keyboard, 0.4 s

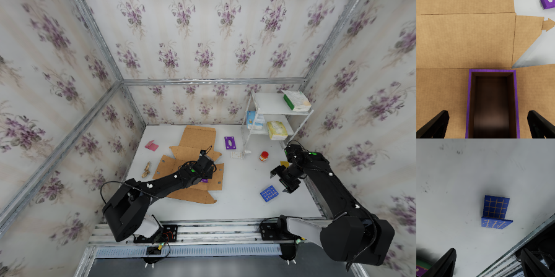R 366 662 255, -7 100 1, 52 5 -85, 76. L -31 710 362, 10 79 61, 98 1 -17, 90. Camera 788, 0 77 64, 100 -1 0

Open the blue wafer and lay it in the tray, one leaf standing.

R> d3 f5 s4 k1 e2 j1 x1 L> w1
